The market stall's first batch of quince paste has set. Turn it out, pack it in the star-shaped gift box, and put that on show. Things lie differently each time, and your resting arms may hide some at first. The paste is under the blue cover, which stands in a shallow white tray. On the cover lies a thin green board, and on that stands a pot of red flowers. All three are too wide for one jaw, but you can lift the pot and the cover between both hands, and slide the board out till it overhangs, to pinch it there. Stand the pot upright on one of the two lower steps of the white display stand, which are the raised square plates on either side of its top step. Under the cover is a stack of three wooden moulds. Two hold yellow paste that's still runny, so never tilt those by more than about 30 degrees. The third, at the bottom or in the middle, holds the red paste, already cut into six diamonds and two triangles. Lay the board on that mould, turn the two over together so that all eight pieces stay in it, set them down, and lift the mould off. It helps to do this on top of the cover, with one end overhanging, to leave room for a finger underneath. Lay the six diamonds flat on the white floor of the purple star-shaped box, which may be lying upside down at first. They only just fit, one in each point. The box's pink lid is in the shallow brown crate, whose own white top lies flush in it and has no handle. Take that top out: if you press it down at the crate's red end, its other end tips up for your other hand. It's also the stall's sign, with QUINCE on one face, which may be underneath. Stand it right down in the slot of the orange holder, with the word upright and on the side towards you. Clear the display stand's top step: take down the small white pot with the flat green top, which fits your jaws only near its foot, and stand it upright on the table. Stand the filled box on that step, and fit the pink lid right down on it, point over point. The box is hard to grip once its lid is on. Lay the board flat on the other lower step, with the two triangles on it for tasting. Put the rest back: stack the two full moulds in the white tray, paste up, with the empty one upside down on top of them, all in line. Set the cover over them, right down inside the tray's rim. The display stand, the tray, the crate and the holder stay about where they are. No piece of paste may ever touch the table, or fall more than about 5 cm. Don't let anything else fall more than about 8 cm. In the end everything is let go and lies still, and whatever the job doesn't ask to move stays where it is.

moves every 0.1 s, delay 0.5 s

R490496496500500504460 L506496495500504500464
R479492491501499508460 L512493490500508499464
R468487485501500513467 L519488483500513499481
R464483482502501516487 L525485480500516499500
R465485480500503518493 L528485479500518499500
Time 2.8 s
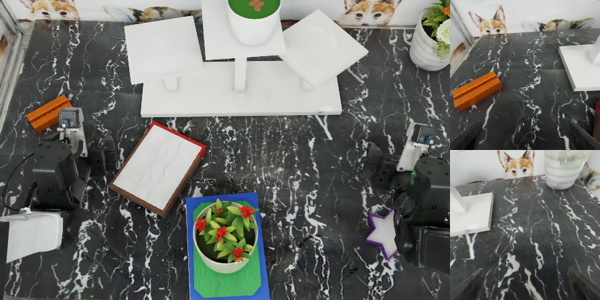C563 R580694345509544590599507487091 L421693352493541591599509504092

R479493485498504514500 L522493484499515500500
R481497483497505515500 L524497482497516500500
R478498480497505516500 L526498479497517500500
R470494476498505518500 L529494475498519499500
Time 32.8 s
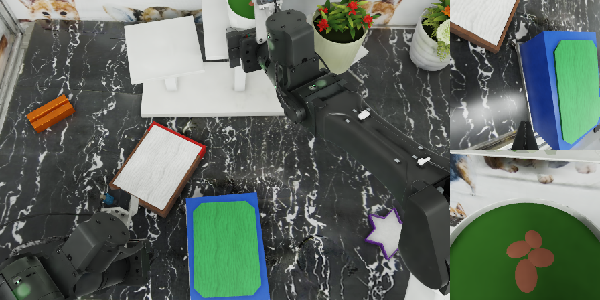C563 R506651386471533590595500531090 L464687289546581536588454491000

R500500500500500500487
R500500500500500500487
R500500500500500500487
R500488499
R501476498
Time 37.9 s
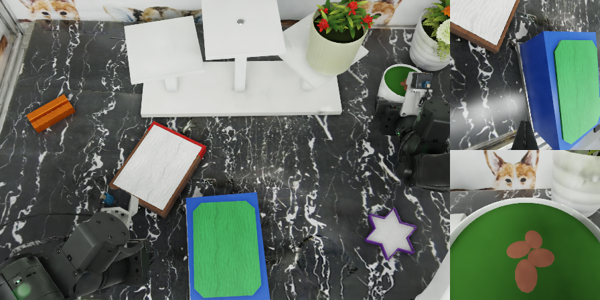C563 R590704381503540592600502496078 L464687289546581536588454491000

R499499502505499499490
R499499502504499499490
R499501501503499500490
R499503501
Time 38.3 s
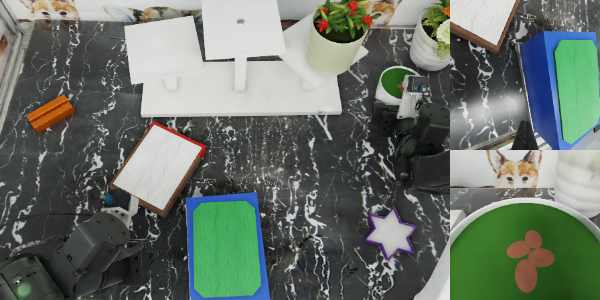C563 R590706382503538593600501497078 L464687289546581536588454491000

R499503500
R499503499
R499502498
R499502497
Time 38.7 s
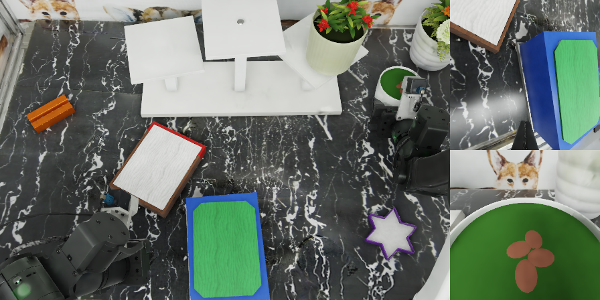C563 R590707383503536593600500497078 L464687289546581536588454491000

R499502497
R499502497
R500502497
R499502497
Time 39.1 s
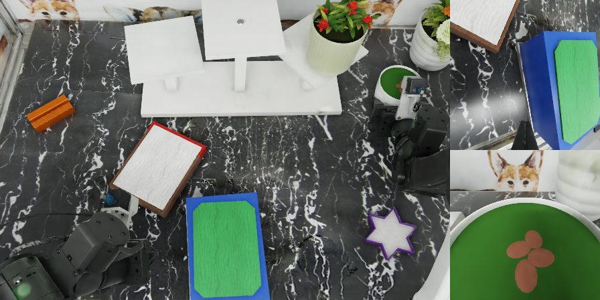C563 R590707383502534594600500498078 L464687289546581536588454491000

R499502497
R499502498
R500502499
R500502499
R500502499
R500502499
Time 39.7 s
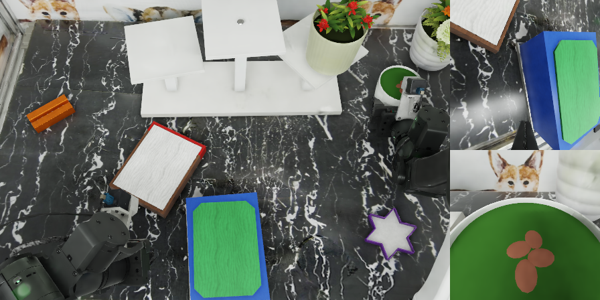C563 R590707383502534594600500498078 L464687289546581536588454491000

R500502499
R500502499
R500502499
hold
R500502499
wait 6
R500502500500500500514
R500502500500500500513
R500501500500500500511
R500497502
R500494503
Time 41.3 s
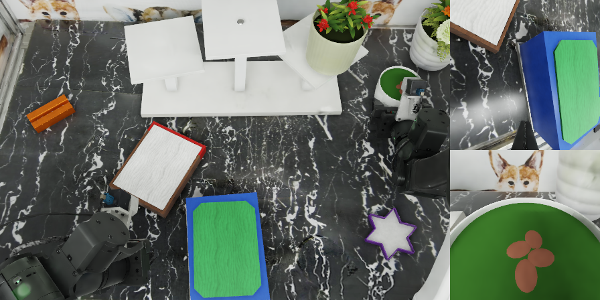C563 R590707383502533594600500498078 L464687289546581536588454491000

R500494503
R500494503
R500494503
R500494503
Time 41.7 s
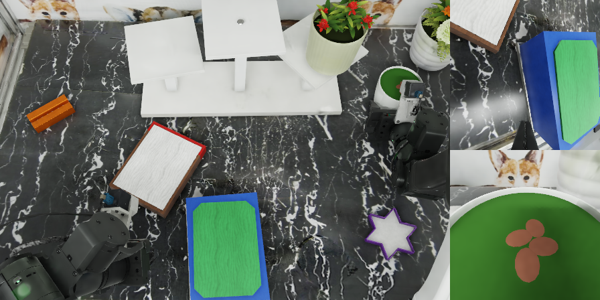C563 R590709382502535594600500498090 L464687289546581536588454491000

R500494503
R500494503
R500494503
R500494502
R500495502
R500496502
R500497501
R500497501
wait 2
R500496490
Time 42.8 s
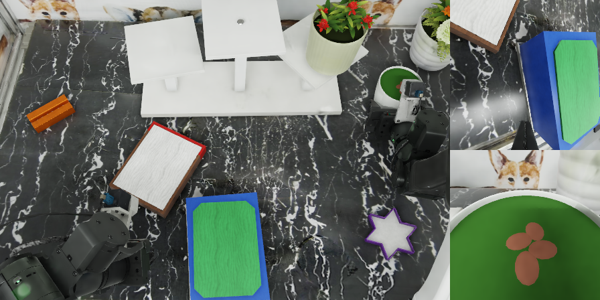C563 R590709382502534594600500498090 L464687289546581536588454491000

R500494481
R499492472
R500488469
R500485468500500499500
R499485467499499499500
R497483462495498498500
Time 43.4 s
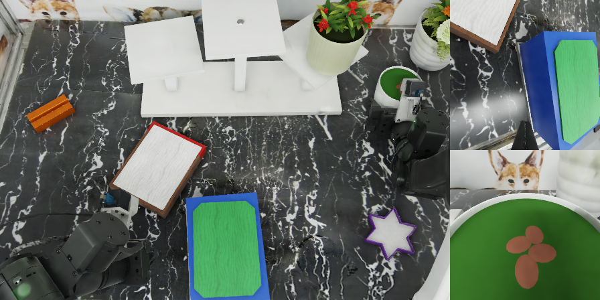C563 R589709381502534594600500498090 L464687289546581536588454491000

R495485458490497497500
R495492463489497498500
R494501460485496498500
R494514453479495498500
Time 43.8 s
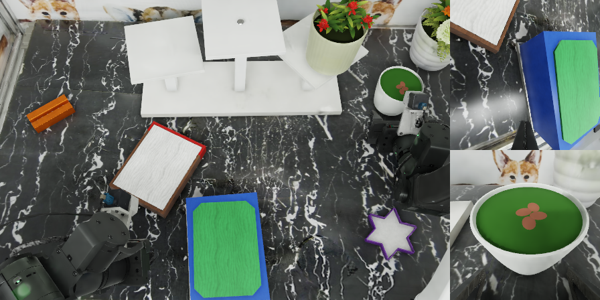C563 R589706372502535594600500497090 L464687289546581536588454491000

R494518445475495498500
R494517456480496498500
R494521454479495499494
R495528449476495500494
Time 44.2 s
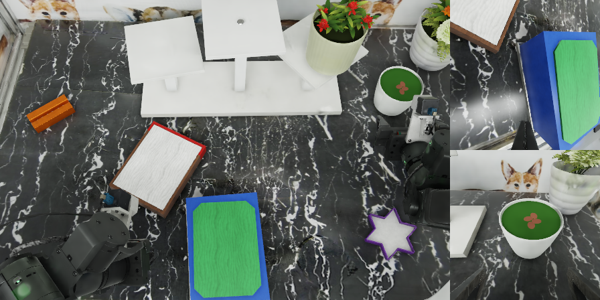C563 R587695363502536593600497499090 L464687289546581536588454491000

R495527440474495500500
R495521452479495500500
R493522450478495500500
R494526446475494501500
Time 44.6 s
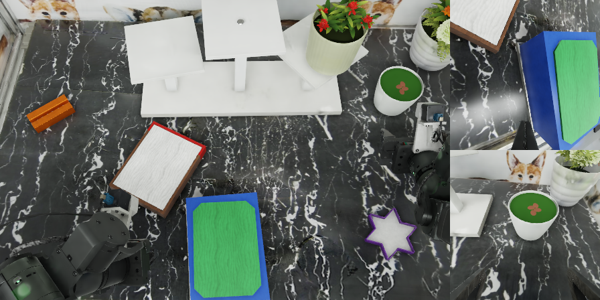C563 R586691353500546589600494503089 L464687289546581536588454491000

R495521439474494501500
R495516452479495502500
R492513452479495502500
R491512450478494502500
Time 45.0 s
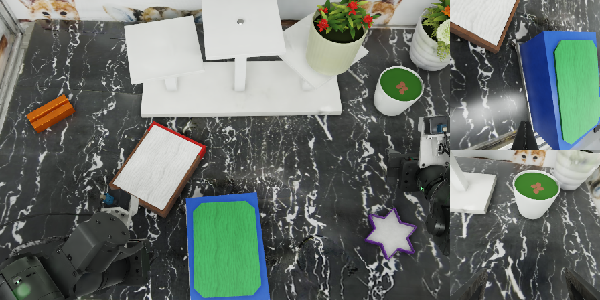C563 R586691341499557582600493506085 L464687289546581536588454491000

R493508443477494502500
R493506454482495502500
R490509452480494502500
R487512447478493501500
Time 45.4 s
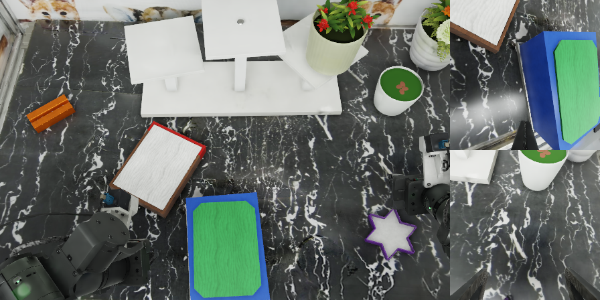C563 R586693329497570571599493510085 L464687289546581536588454491000

R488510443478493500500
R491508454482495500500
R492511456483496500500
R492514459483496500500
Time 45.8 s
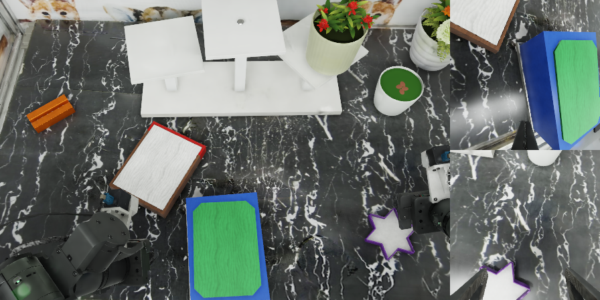C563 R586693317496579561599494514085 L464687289546581536588454491000

R492513460484496500500
R493513463485497500500
R494511470488498501500
R495514477490498501500
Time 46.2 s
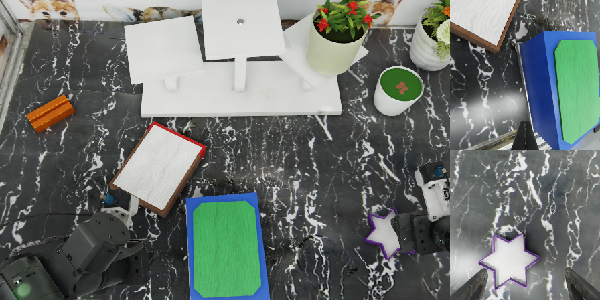C563 R583693305494587548598496520085 L464687289546581536588454491000

R495517482491499501500
R495519484491499502500
R495521485492499502500
R495519487493499502500
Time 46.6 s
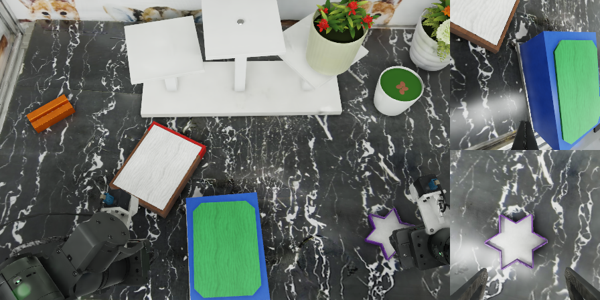C563 R582695299494591542597496523085 L464687289546581536588454491000

R495519488494499501500
R496517489494499501500
R496515489494499501500
R496512489494500502500
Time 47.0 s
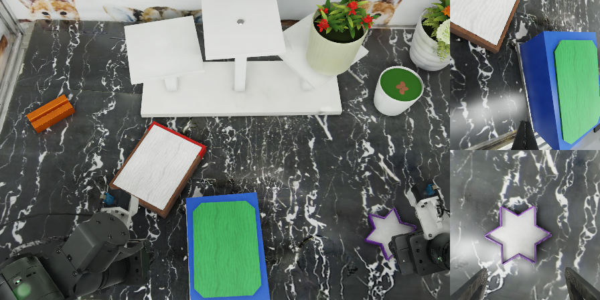C563 R582696297494592539597496524085 L464687289546581536588454491000

R496511489494500502500
R495510488494500502500
R495510488494500502500
R495511488494500502500
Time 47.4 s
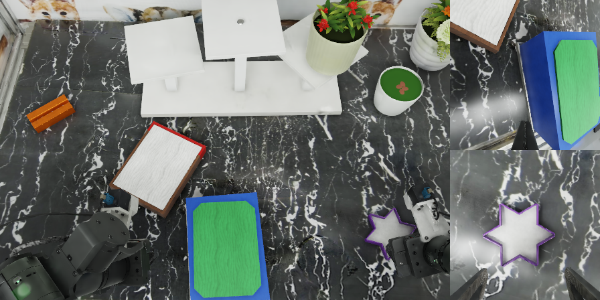C563 R582699297494592538597496524085 L464687289546581536588454491000

R496509489494500502500
R497506491495500502500
R498503494497500501500
R499502496
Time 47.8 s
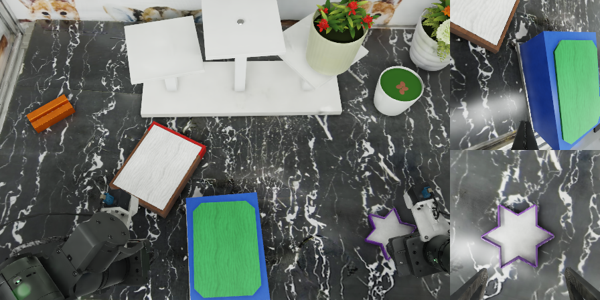C563 R582700297494592538597496524085 L464687289546581536588454491000

R499501498
hold
hold
hold
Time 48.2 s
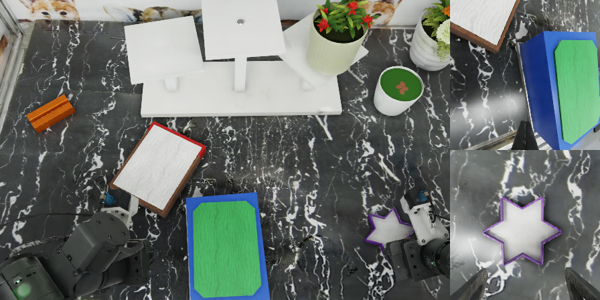C563 R581702295493594535597498525085 L464687289546581536588454491000

hold
R500503501
R499507503
R499510504
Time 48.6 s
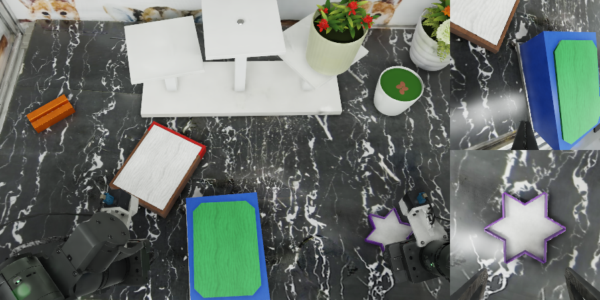C563 R580703294492594533597499525085 L464687289546581536588454491000

R500510507
R501509509
R501508510
R502506510503501499500
R502505510503501499500
R502505510503501499500
R501505509503501499500
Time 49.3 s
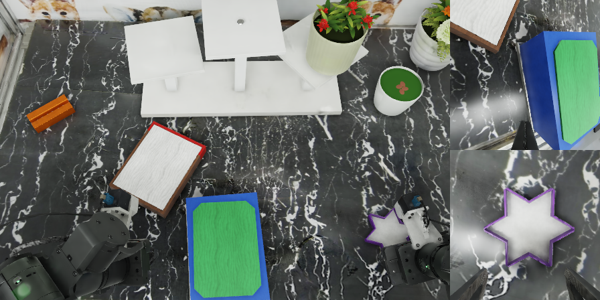C563 R580706293492594532597500525085 L464687289546581536588454491000

R501504508503501500500
R502501507503501500500
R502499507
R502498506
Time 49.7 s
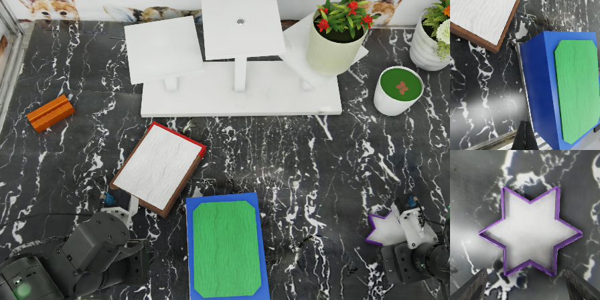C563 R579709294492595531597500525085 L464687289546581536588454491000

R501499505
R501499504
R501499504
R500499503
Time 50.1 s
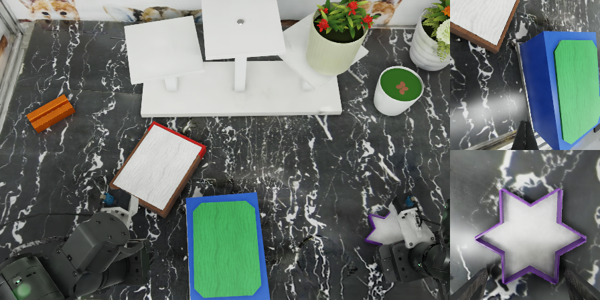C563 R579710295492595532597500525085 L464687289546581536588454491000

hold
hold
hold
hold
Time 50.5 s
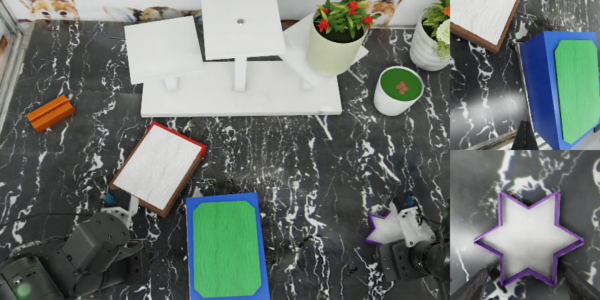C563 R579710296492594533597499525085 L464687289546581536588454491000

R500499500500500500460
R500499500500500500460
R500499500500500500477
R500500500500500500486
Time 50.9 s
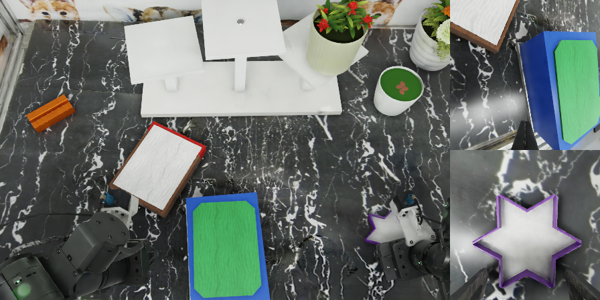C563 R579710296492594533597499525085 L464687289546581536588454491000

R500500500500500500486
R500500500500500500486
R500488500
R500477500
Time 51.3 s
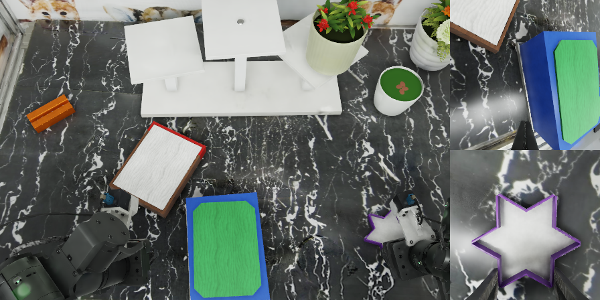C563 R579710296492594533597499525058 L464687289546581536588454491000

R506471510500501500490
R511469520501502499490
R516481529500503500490
R518492534
R519498536500502500490
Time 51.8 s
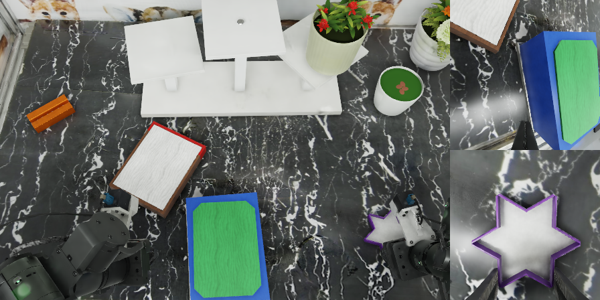C563 R579709296492594533597500525058 L464687289546581536588454491000

R514496530503501499490
R513496530506500498490
R512499527506501498490
R512504526504501498490
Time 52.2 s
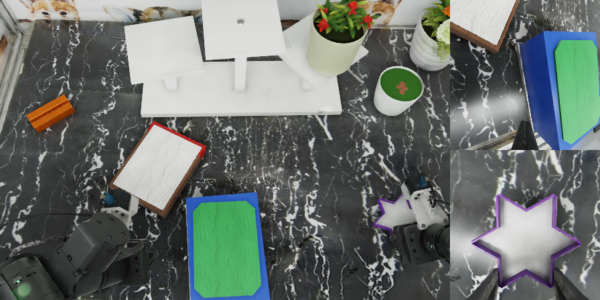C563 R583702302493594533597500522058 L464687289546581536588454491000

R511502524504501498490
R509501520505500498490
R508501515505500498490
R506503511504500498490
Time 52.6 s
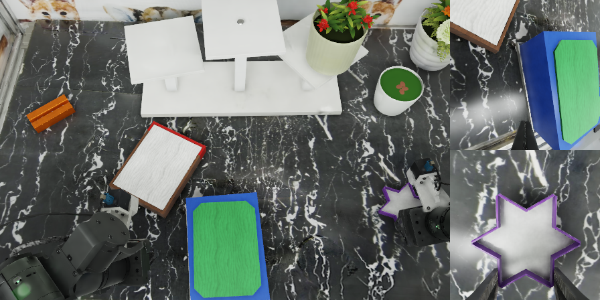C563 R586704309492595530598502520058 L464687289546581536588454491000

R505505508503500498490
R503508505
R502510503
R502510502
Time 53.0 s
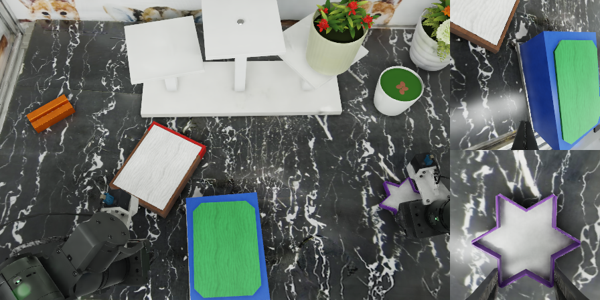C563 R588707313492595531598502520058 L464687289546581536588454491000

R502506502
R502504502
R502502502
R501502501
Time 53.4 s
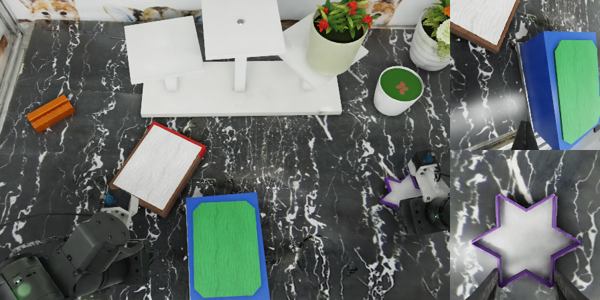C563 R589708315493594533598500520058 L464687289546581536588454491000

R501502500
R501503500
R501502500
R501502500
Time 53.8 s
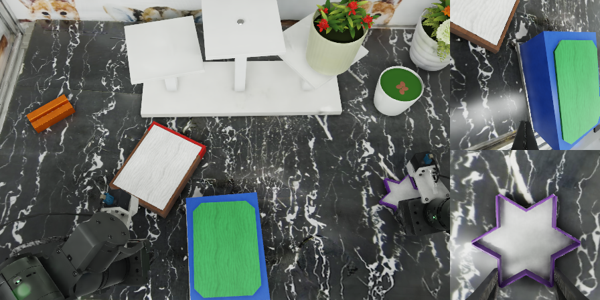C563 R589709315493594533598500520058 L464687289546581536588454491000

hold
hold
hold
hold
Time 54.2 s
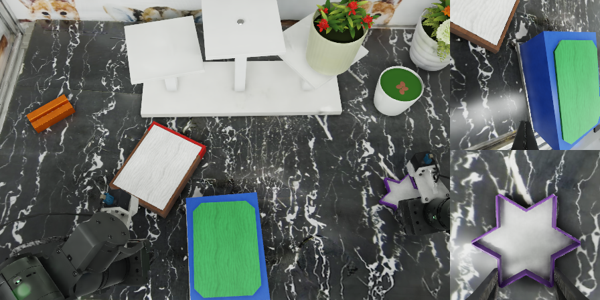C563 R589709315494594534598500520058 L464687289546581536588454491000

hold
hold
R500500500500500500522
R500500500500500500522
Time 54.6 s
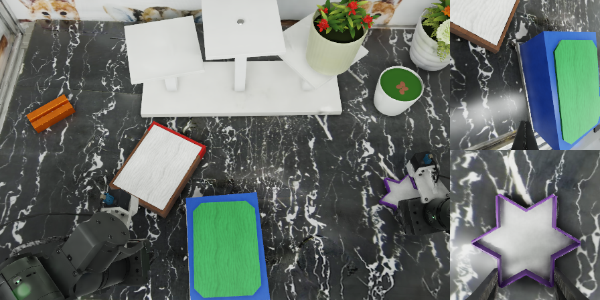C563 R590710315494594534598499519058 L464687289546581536588454491000

R500500500500500500517
hold
hold
hold
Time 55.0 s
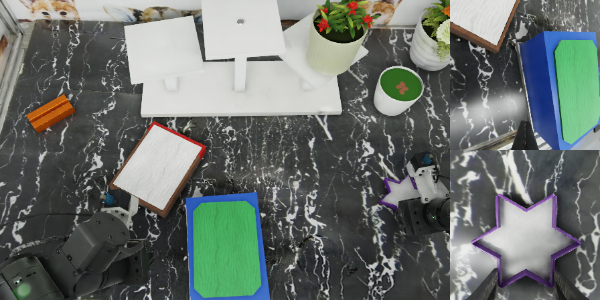C563 R590710315494594534598499519060 L464687289546581536588454491000

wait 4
R500489497 L508512503
R500477495 L517523506
R493470494500496501500 L521530506
R489465496502492501500 L523527507
R476472494502486502500 L517511509504498497500
R465479491501481503500 L511500510504497497500
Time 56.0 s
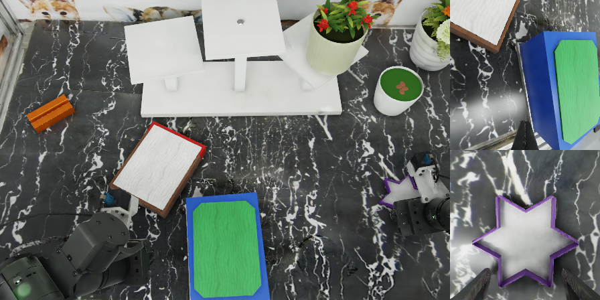C563 R590710315494594534598499519079 L464687289546581536588454491000

R456484491502476505500 L506494508504497497500
R454485492503474505500 L503496505503498498500
R455487492503473505509 L501497504502498499500
R454488490503473505509 L501498503
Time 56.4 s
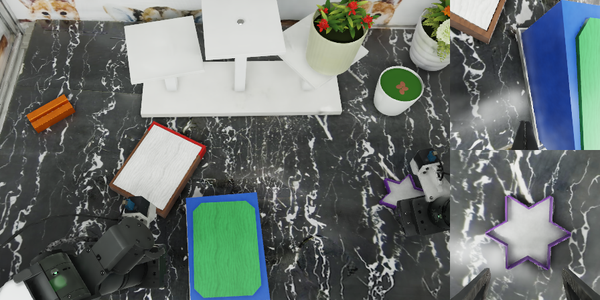C563 R589703314494594534598498522079 L469698289543585531590457491000

R456489489503473506505 L500499502
R456489488503474506500
R457489488503473506500
R457489487503473506500
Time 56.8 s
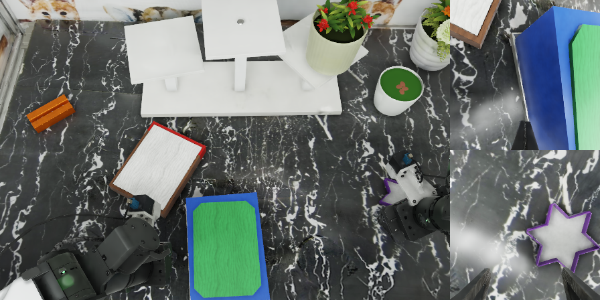C563 R577700312484594532590500544080 L471697290545583533589455491000

R458488487503473506500
R459487487503473506500
R459486487504473507500
R459485488504474507500
